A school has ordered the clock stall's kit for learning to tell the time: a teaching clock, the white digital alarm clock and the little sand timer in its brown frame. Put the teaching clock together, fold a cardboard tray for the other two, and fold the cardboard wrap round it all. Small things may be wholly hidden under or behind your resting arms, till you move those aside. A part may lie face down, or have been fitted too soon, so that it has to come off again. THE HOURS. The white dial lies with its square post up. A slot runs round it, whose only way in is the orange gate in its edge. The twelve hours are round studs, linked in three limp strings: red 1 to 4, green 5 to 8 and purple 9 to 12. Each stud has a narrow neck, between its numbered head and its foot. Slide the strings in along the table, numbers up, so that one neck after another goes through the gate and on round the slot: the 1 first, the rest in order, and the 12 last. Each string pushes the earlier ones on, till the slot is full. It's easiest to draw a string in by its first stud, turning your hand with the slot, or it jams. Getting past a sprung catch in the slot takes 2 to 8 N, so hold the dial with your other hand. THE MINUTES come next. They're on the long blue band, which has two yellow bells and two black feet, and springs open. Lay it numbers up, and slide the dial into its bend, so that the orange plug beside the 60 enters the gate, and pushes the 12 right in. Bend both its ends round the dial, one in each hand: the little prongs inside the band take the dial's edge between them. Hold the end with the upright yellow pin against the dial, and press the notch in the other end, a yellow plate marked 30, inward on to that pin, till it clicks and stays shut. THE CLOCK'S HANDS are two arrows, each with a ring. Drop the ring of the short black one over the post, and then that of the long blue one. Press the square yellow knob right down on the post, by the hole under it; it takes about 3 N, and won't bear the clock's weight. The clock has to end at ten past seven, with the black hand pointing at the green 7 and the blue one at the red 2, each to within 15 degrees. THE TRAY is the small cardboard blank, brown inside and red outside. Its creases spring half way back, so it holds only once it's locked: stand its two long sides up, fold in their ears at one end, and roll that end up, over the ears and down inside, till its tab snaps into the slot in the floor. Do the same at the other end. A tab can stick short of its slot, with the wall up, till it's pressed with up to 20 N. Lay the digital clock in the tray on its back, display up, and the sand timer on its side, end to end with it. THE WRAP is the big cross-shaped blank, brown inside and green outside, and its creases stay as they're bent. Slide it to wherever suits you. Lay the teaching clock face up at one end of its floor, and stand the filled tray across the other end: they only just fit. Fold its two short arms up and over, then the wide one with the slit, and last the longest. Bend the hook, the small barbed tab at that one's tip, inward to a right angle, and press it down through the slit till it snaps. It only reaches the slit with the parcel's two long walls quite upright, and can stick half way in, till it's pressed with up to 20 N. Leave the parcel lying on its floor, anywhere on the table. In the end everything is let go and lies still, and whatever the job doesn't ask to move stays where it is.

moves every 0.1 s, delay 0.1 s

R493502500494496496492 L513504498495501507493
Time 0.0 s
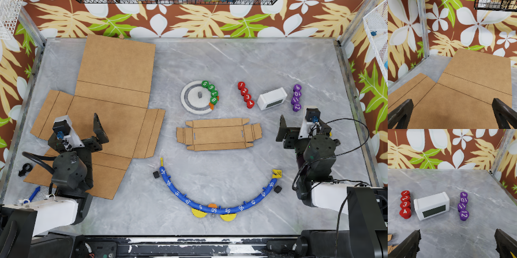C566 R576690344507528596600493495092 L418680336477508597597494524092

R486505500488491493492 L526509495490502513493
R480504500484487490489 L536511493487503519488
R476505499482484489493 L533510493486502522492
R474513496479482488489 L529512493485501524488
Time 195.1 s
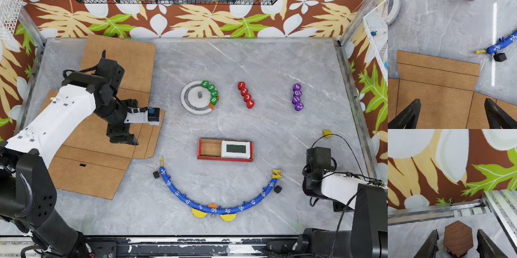C566 R621701286594533489489500401049 L456690331535594500497501400074

hold
R500500500500500500460
R500500500500500500460
R500500500500500500469
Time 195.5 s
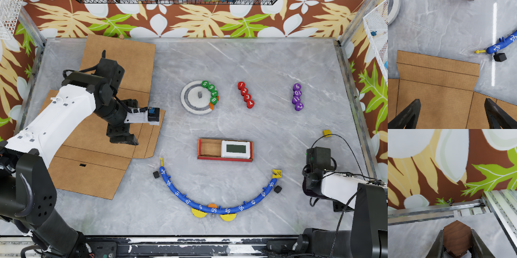C566 R621701286594533489489500401031 L456690331535594500497501400074

R500500500500500500469
R500500500500500500469
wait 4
L488498501
L477497502
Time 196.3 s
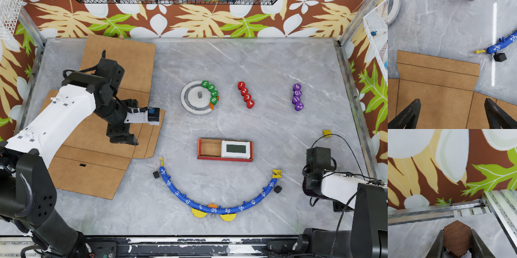C566 R621701286594533489489500401031 L456690331535594500498501400075

R500494500 L467495502
R500489500 L465493500
R500480500 L467491499500504500500
R500471502 L468490499501504500500
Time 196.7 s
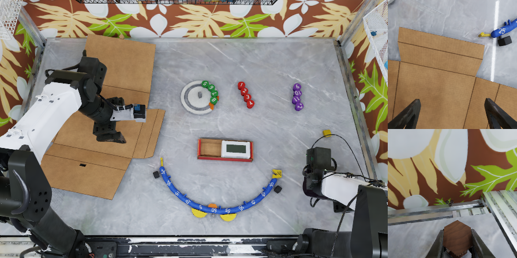C566 R621699285594533489489500401031 L443690332534594500501500400075

R490476506494497503490 L480490499501505499500
R480485509485494507490 L491493498501504499500
R472495508478492510490 L500494498501504499500
R469500504475492512490 L502494499501503499500
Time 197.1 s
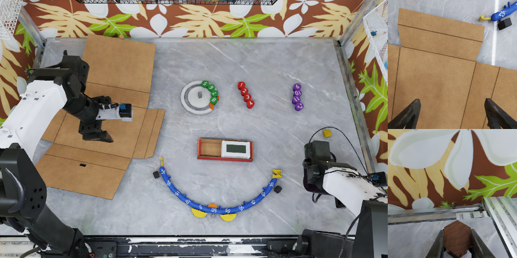C566 R617694290593535493496490401031 L438689332534594500500500400075

R468500500476493513490 L503494499501503499500
R468500499475493513490 L503494499
R468499499475493513490 L503495500
R468500499474493513490 L502496500
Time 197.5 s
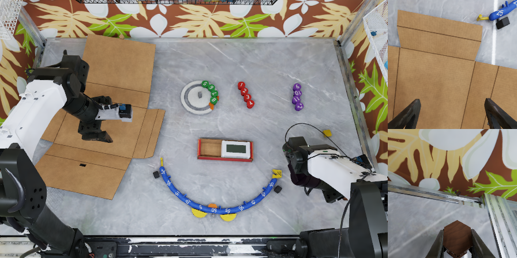C566 R607694294590543495510468406031 L438689332534594500498501400075

R468499499474492513490 L502497500
R468499499474491513490 L502498500
R467499499473490513490 L501498500
R467499500472489513490
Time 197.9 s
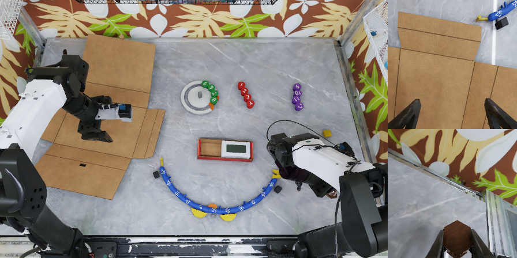C566 R597695297586551496525452416031 L438688332534594500498501400075

R467499500472488513490
R468499500472487513490
R468498499473486512490
R467498500473485512490
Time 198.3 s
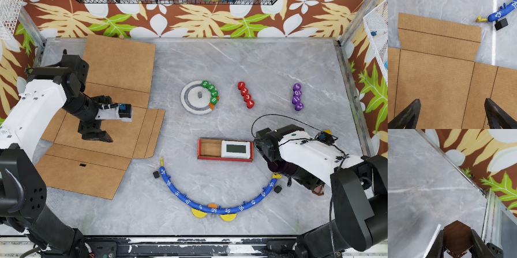C566 R587695301580560497543439433031 L438688332534594500498501400075

R477498497479490509490
R479498496480491508490
R481498496481491507490
R479497498481490507490
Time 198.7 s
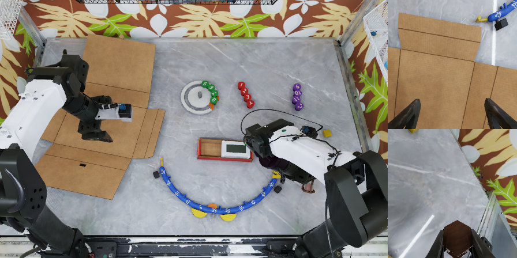C566 R579695303575566497556433451031 L438688332534594500498501400075

R484497497486493506490
R487497495487495505490
R489497494488495504490
R488496496488495504490
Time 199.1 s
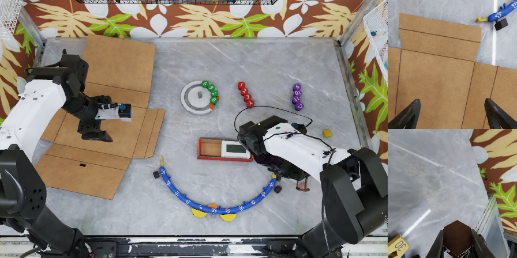C566 R576696304573568497562432461031 L438688332534594500498501400075

R487496496489495504490
R488496496489496504490
R488497496489496504490
R490497496490496504490
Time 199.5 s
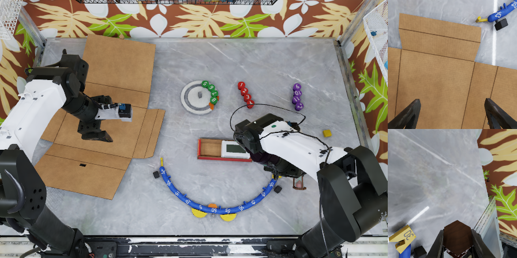C566 R573696305571570497566432468031 L438688332534594500498501400075

R492497495492498503490
R495496494493499502490
R496496494494500502490
R496496494495500502490
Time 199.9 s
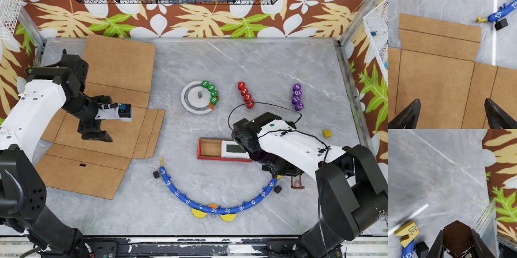C566 R572696305570571496567432472031 L438688332534594500498501400075

R496496494495501501490
R497497494496501501490
R499498495497501500490
R500499496
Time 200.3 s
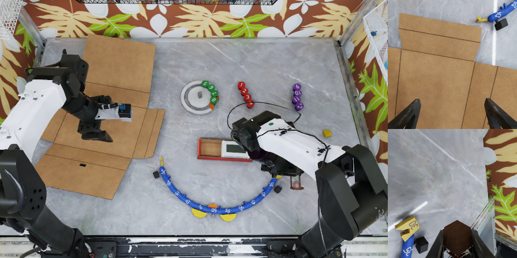C566 R571695304570571493568431474031 L438688332534594500498501400075

hold
hold
hold
hold
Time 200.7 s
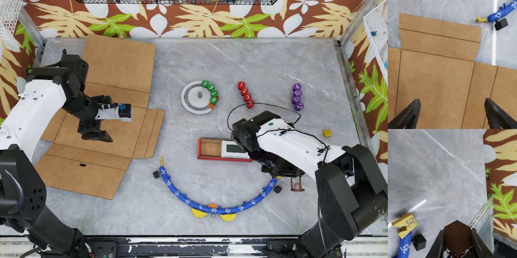C566 R571695303570571492568431474031 L438688332534594500498501400075

hold
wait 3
R490500505496494504490
R480501509490488507490
R472501511486483509490
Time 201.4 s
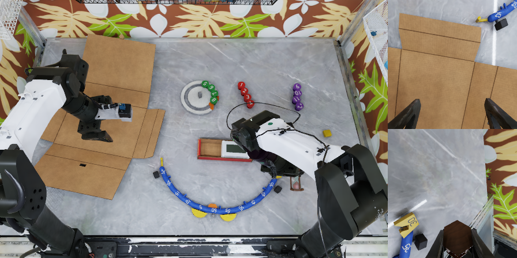C566 R568695305568573494570432478031 L438688332534594500498501400075

R469501509483480510490
R470501507481479510490
R470501506480478510490
R471501506481477510490
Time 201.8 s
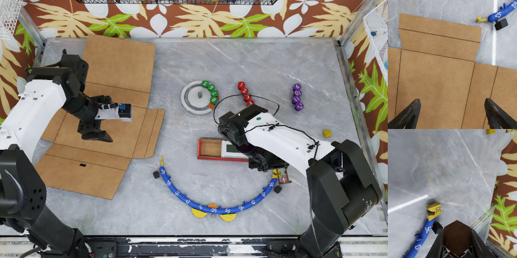C566 R558695309562579496579438501031 L438688332534594500498501400075

R471501506481477510490
R470501506481476510490
R469502507482476510490
R469502507483475510490
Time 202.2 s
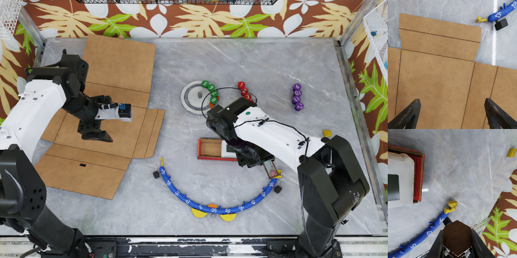C566 R548695313555584497581448528031 L438688332534594500498501400075

R469502506483475510490
R469501507484474511490
R469501507484474511490
R469501507485474510490
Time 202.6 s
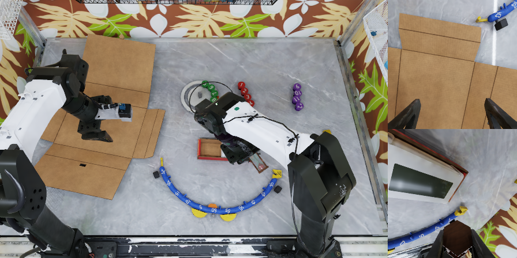C566 R538695316547588498575461553031 L438688332534594500498501400075

R468502508485473510490
R468503508486473510490
R468502508487472510490
R468502508488472510490
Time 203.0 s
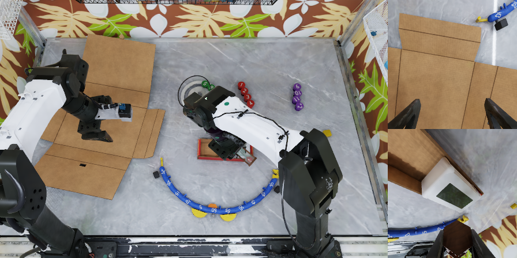C566 R528695319540592498562474574031 L438688332534594500498501400075

R467502508488472511490
R466502508489472511490
R466503508489471511490
R476503505492479508490
